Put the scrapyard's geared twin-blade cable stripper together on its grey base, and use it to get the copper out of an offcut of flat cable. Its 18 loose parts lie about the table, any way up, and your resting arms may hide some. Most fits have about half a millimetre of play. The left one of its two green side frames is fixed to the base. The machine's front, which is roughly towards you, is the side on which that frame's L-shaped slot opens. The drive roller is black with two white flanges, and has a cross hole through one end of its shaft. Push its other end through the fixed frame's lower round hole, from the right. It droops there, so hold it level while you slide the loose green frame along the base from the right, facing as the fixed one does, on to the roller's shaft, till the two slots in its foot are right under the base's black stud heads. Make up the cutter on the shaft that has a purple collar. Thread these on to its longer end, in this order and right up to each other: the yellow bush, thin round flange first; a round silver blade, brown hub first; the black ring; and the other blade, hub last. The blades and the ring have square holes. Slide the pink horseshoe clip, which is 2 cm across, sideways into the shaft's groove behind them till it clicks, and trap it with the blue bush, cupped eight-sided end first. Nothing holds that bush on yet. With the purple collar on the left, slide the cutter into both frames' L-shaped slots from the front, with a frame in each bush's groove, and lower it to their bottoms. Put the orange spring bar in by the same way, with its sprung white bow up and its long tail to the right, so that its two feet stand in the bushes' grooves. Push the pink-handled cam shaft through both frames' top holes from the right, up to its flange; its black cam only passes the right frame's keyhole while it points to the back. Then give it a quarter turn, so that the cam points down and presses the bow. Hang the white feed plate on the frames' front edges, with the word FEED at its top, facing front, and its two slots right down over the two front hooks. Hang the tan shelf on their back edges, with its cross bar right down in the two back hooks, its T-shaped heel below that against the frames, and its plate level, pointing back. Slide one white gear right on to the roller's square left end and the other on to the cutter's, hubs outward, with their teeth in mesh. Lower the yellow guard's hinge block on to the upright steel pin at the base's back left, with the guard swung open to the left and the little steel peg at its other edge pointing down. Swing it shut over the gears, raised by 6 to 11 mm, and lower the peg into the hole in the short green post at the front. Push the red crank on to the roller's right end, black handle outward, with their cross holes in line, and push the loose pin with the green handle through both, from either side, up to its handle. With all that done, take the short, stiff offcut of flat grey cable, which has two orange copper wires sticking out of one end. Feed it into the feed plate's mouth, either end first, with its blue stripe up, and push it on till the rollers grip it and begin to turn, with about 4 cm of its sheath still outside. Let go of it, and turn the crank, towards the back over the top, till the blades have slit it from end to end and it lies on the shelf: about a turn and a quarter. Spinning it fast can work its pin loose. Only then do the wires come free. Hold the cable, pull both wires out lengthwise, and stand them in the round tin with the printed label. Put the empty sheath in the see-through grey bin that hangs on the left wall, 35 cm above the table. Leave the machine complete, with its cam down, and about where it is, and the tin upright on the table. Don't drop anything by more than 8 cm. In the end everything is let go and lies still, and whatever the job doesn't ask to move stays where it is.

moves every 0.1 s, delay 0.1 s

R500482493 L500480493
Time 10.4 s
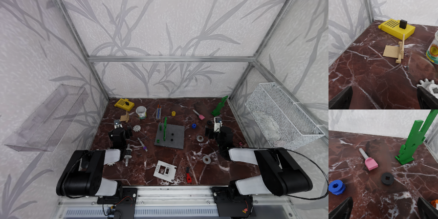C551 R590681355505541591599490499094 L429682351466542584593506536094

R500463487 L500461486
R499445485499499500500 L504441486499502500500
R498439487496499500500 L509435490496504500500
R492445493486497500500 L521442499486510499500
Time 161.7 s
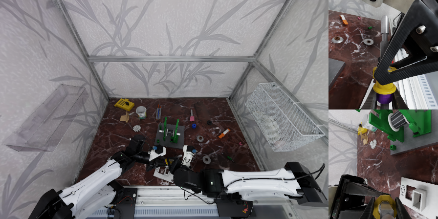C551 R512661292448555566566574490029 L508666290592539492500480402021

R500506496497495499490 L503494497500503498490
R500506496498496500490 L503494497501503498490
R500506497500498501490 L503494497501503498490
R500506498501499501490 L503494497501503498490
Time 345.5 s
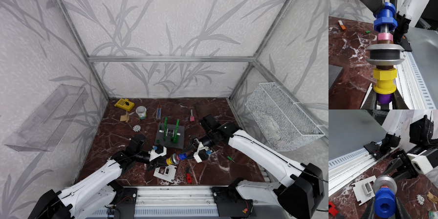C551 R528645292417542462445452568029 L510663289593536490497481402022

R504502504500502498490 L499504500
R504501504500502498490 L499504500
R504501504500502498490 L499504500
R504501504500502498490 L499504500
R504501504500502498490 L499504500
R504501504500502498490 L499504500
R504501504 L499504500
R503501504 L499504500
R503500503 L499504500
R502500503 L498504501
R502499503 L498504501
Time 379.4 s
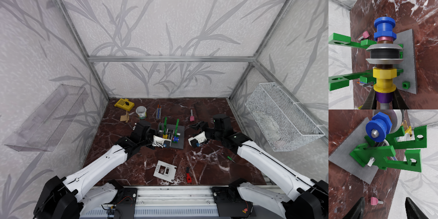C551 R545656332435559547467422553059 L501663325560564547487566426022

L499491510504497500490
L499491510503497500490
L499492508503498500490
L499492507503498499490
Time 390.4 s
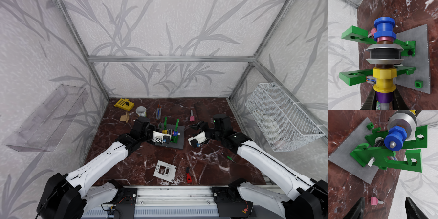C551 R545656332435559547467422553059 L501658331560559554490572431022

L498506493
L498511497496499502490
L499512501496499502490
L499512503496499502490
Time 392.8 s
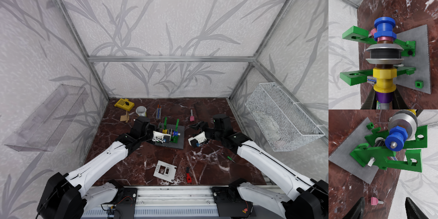C551 R545656332435559547467422553059 L501659332560561552489571430022

hold
R494508505494502506460
R488515511488504512460
R483524515480505520468
R480527515477506525489
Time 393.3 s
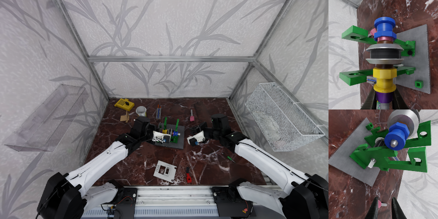C551 R543662335433560543474426562014 L501659332560561552489570430022

R479524513475506528495
R478520511475505530500
R480517508474504530500
R482517505473503530500
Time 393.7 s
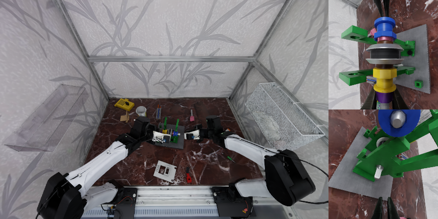C551 R539675339423554534497444583009 L501659332559561552489570430022

R484516500472502529500
R485517498472501528500
R485517496472500528500
R485516497473500527500
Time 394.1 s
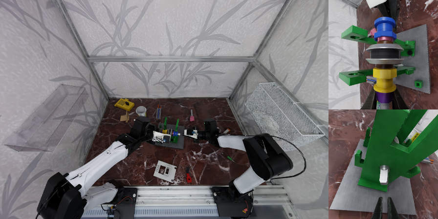C551 R536686339413543523512473596009 L501659332559561552489570430022

R487512495476499524500
R490506494481498521500
R493496496489497515500
R495491497495497510500
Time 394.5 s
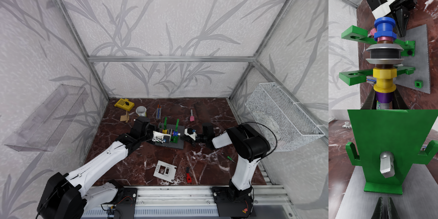C551 R533693338406530516517500599009 L501659332559561552489570430022

R497489498499497507500
R498493498500498504500
R498496498500498503500
R499498497
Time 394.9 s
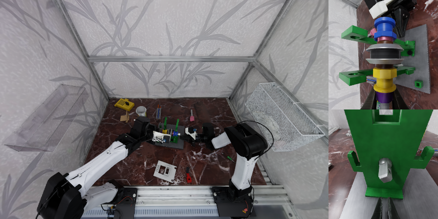C551 R533691338405527516516501599009 L501659332559561552489570430022

R499499497
R499500497
R499500497
R499500497
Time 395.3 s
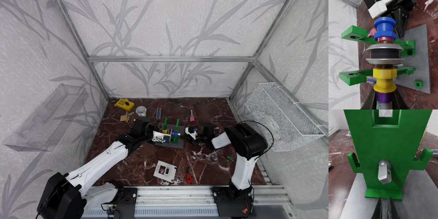C551 R533690338405526516516501599009 L501659332559561552489570430022

R499500497
R499500497
R499500497
R499500497
R500501497
R500501498
hold
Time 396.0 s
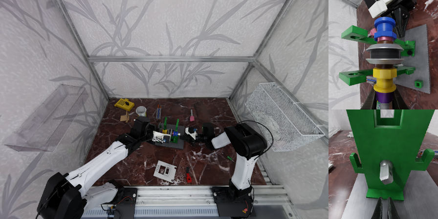C551 R533690338404525514515501599009 L501659332559561552489570430022

hold
hold
R494502500
R488504501500501501500
R487504501
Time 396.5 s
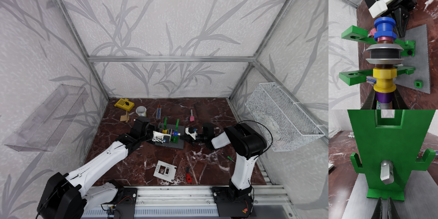C551 R532691338404525514515502599009 L501659332559561552489570430022

R485502503
R486499505
R488498506502502500500
R489499507502503500500
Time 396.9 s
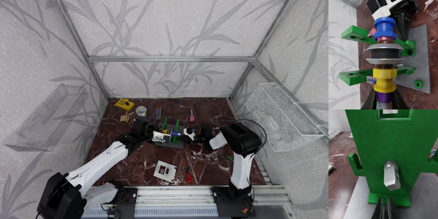C551 R529692337404524513515503599009 L501659332559561552489570430022

R490499507502502500500
R489499507502502500500
R488498507502502500500
R488498506502502500500
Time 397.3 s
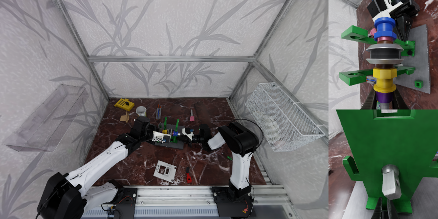C551 R527692338404523514515504599009 L501659332559561552489570430022

R488499506502502499500
R491499506502502499500
R492499505
R493499504
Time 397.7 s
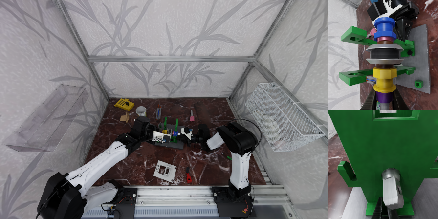C551 R526693338404524515516504599009 L501659332559561552489570430022

R493499504
R493499504
R493498504
R493499504
R493498503
R493498503
R493498503
R493498503
R493498503
R493498503
R493498503
R493498503
R504496501
R515494500
R525492498
R534488496502502500500
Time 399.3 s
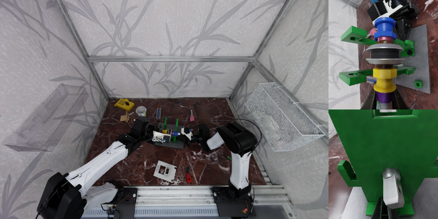C551 R529693338404525516518504598009 L501659332559561552489570430022

R538476498503509502540
R535467499503515503540
R531459501503520506527
R531454507504525509508
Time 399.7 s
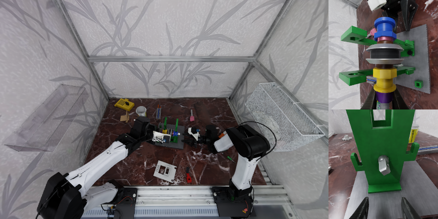C551 R538687337406523527528504596051 L501659332559561552489570430022

R529456510504524510500
R527460509503522510500
R518470509503515508500
R512480507503510505500
